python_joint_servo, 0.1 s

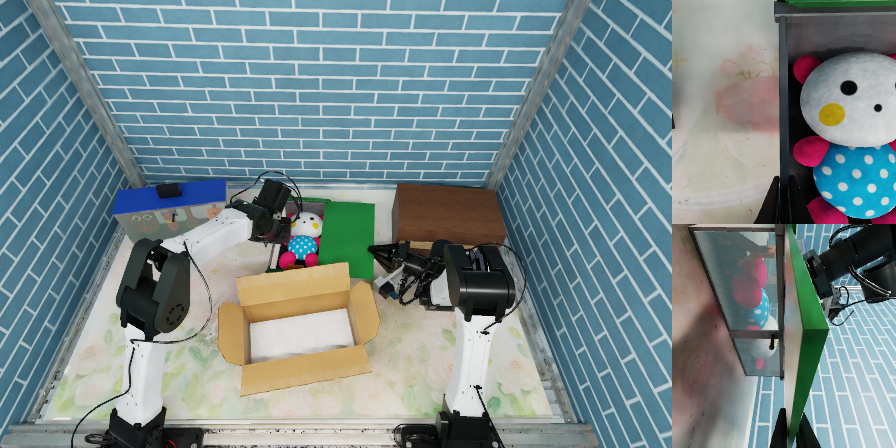R joints -2 127 48 77 -67 -93, 431 -167 89, 43 90 -3, 0 3 100, 4. L joints -27 124 101 -37 -12 -19, 493 92 81, 52 -4 -85, -8 -100 0, 6. Camera -132 -48 875, 64 -2 -77, -1 -100 2
right.servo_j([-0.034, 2.208, 0.842, 1.337, -1.170, -1.621])
right.gripper.move(0.004)
left.servo_j([-0.469, 2.167, 1.758, -0.638, -0.209, -0.333])
left.gripper.move(0.006)

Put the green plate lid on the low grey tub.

right.servo_j([0.009, 2.214, 0.848, 1.345, -1.129, -1.614])
right.gripper.move(0.000)
left.gripper.move(0.000)
